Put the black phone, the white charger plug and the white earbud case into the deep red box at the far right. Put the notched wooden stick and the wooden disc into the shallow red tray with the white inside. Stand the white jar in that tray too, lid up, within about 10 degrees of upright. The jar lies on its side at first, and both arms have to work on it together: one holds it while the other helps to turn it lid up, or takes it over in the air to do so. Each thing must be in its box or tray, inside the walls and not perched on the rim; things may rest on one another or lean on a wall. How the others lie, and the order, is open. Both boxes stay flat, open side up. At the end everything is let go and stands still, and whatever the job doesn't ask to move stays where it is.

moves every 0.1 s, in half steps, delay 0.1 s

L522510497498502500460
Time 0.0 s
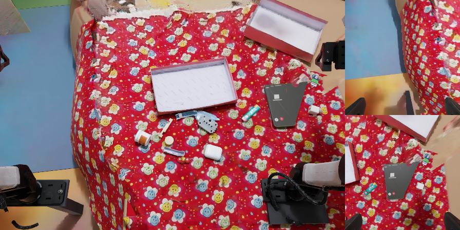C565 R610650357500589546600499501094 L384649355501588547600499500094

L542520494498506500460
L578540489496510501460
L597544485499510502479
L616544484503510505489
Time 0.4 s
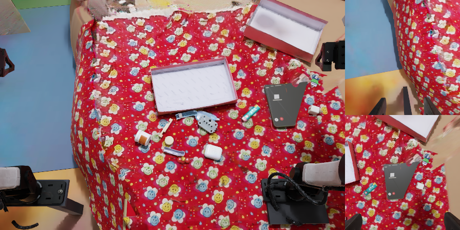C565 R610650357500589546600499501094 L394656354505591541600498492039

L620546487505506505500
L621550491505504505500
L620552495505500503500
L623554499504500501500
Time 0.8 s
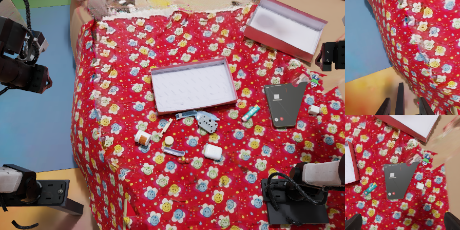C565 R610650357500589546600499501094 L417666348509593536597500477034

L626560502502500501500
L629568504500500502500
L632568503500502502500
L634566502502504501500
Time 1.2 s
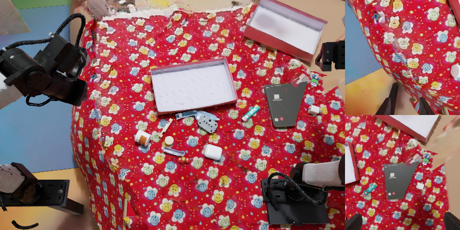C565 R610650357500589546600499501094 L440677345510594531595501467034

L636566502502506501500
L641562503502506500500
L645554506503508497500
L652546508504510493500
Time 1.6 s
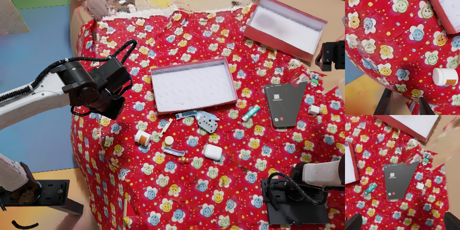C565 R610650357500589546600499501094 L461691341508597525591503459034

L653548504504510493500
L644548500501510496500
L637548497499512496500
L609536498499508496500
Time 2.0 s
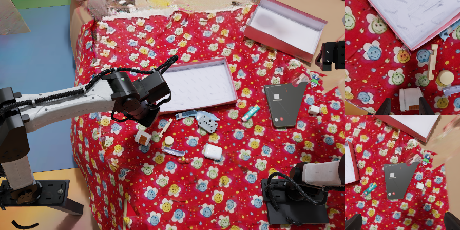C565 R610650357500589546600499501094 L482700340510597523588502452034

L583528496499506496500
L549514496
L526504498
L514498499
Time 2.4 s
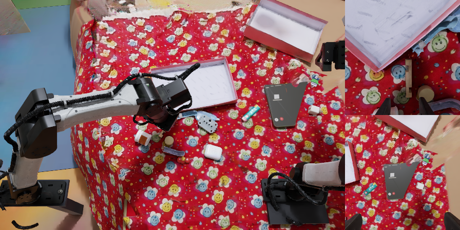C565 R610650357500589546600499501094 L496706340512597522585502447034

L512498499
L512498499
L512498499
L508500498
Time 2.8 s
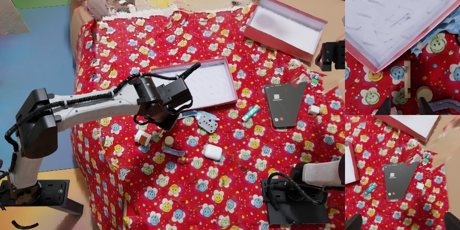C565 R610650357500589546600499501094 L497706340513597523585501447034

L503504495
L499506496
L497504497
hold
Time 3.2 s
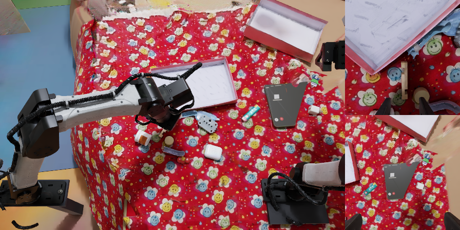C565 R610650357500589546600499501094 L498706340513597522585500448034

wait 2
L500524502
L501550506
L503572505
L501588506
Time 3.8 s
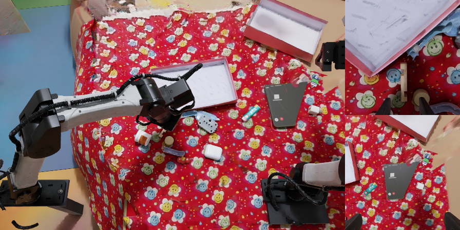C565 R610650357500589546600499501094 L499708340513597522585500448034

L499578506
L501558506
L504532507
L504518507
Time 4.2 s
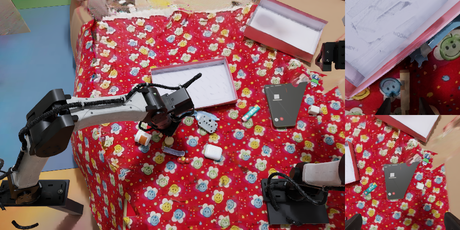C565 R610650357500589546600499501094 L498719340511597521585501448034

L501514506
L497516505
L495516503
L495516503
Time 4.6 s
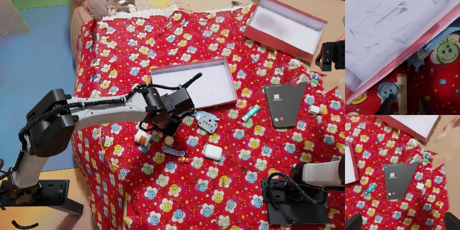C565 R610650357500589546600499501094 L499719340513597522585500448034

L492514502
L494510501
L498504500
L500502502
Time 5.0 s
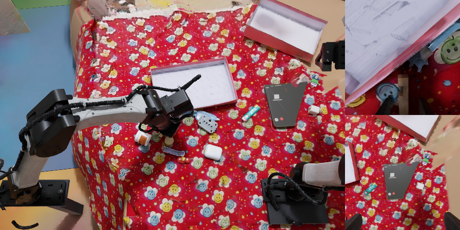C565 R610650357500589546600499501094 L499721340513597522585500448034

hold
hold
hold
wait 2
L500498500500500500473
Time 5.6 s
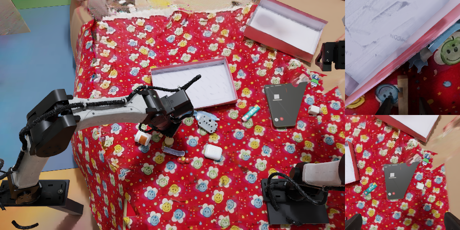C565 R610650357500589546600499501094 L499721340513597522585500448034

L500498500500500500473
L500498500500500500488
hold
hold
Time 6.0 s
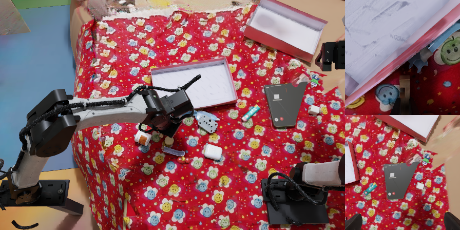C565 R610650357500589546600499501094 L499721340513597522585500448009

hold
L500476500500500500495
L500454500500500500505
L500410500
L500370500
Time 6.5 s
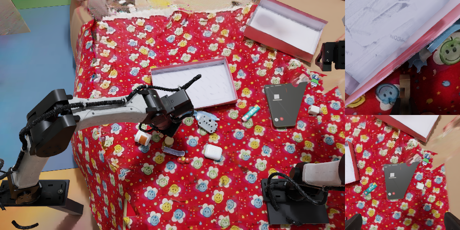C565 R610650357500589546600499501094 L499719340513597522585500448009

L513344518505514497500
L520336532511528495500
L542386564521556493500
L557452591529576493500
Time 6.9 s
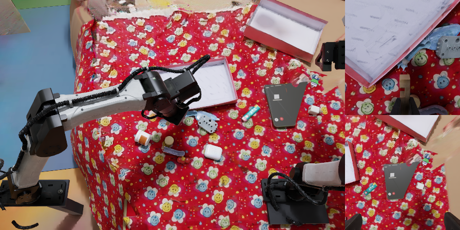C565 R610650357500589546600499501094 L507697345522594526580498441009

L569522607533590498500
L592552615536598495500
L608544612537598485500
L616524603537596476500
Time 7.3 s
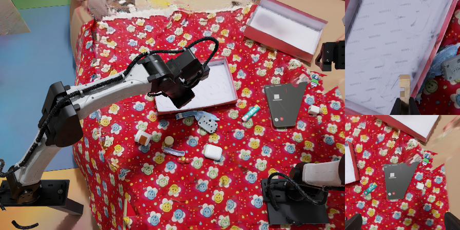C565 R610650357500589546600499501094 L513701359530592526557505418009

L589520569528572479500
L560530537518548487500
L531530507507528496500
L527520502503518495500
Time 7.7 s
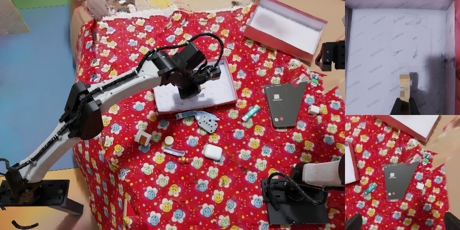C565 R610650357500589546600499501094 L525713372543587522523513403009

L523498503504510493500
L519488502502506491500
L515488501502504491500
L515488503502504491500
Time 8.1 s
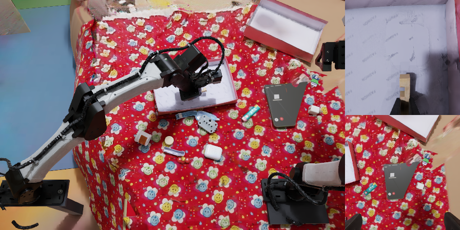C565 R610650357500589546600499501094 L526715372544588521518514403009

L515488501502504493500
L515488501502504493500
L513490501501502494500
L511490502
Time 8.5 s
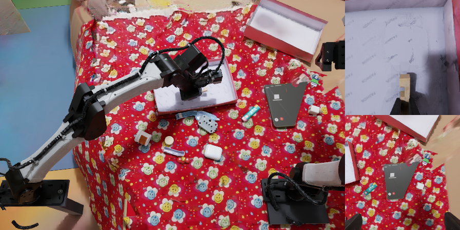C565 R610650357500589546600499501094 L527715372545587520517514402009

L507492502
L507492502
L505494503
L503494503
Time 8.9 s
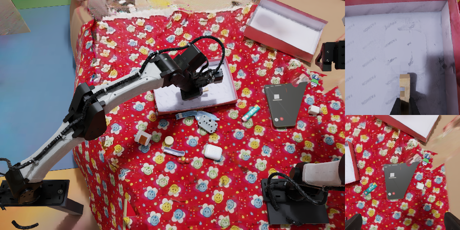C565 R610650357500589546600499501094 L528714372547586520517513402009

hold
L498504499
L497506497
L496506499
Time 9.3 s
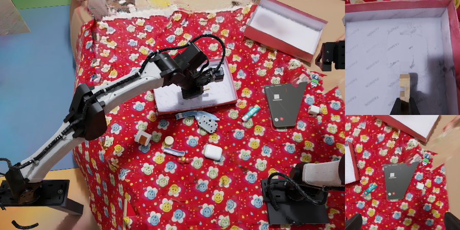C565 R610650357500589546600499501094 L529713372548585521517514402009

L496506499
L496506499
L497504497
L497502497
L498502499
L496502499
L496502499
L498502499
L498502499
R497522497494502501500 L498502499500500502526
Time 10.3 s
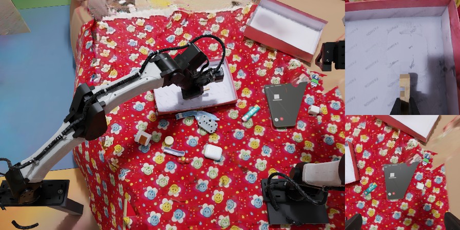C565 R610650357500589546600499501094 L529714372548586521517514402009

R494544493490504502500 L498502499500500502526
R488584486481506505500 L498502499500500502515
R484604483479510505500
R479620480477514506500 L496478501501500498500
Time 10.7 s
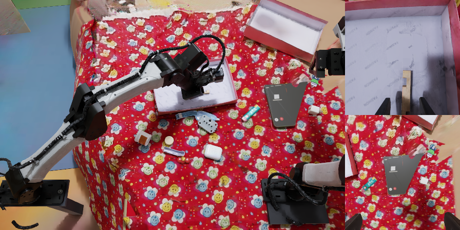C565 R609661355498593536600502501094 L528714372547586520517514402034

R481626482476516504500 L498454500505500495500
R482632486476518504500 L476416496503494489500
R485634487474520504500 L454378491503490485500
R485630491476520502500 L414360486497478480500
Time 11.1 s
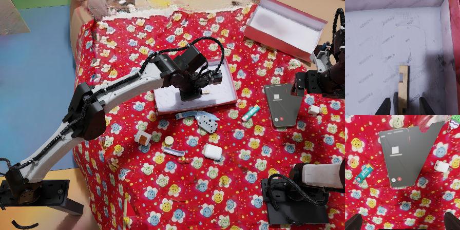C565 R605685349494598517600507495094 L525716370543588518517511402034

R486628495474518502500 L394342497495464472500
R489602498480516501500 L372360498489456472500
R492578500485514499500 L366388500486454475500
R497542503494510499500 L364416490481454480500
